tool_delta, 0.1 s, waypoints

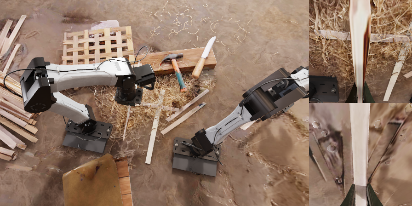R 526 810 347, -1 100 -1, 62 0 -79, 18. L -87 768 342, 0 100 0, 99 0 -14, 9. Camera 872, 2 91 41, 100 -2 0

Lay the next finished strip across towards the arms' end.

R500501500501499499482 L472493525501499497491
